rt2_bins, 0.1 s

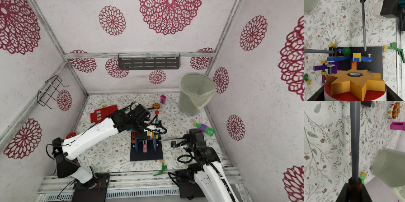R 195 -280 144, 65 6 -76, 76 5 65, 16. L 200 -45 245, 14 -48 -86, -99 -1 -16, 72. Camera -116 -46 884, 65 -3 -76, -4 -100 0

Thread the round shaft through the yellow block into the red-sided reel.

0 128 129 128 128 128 128 255 128 128 128 128 128 128 173
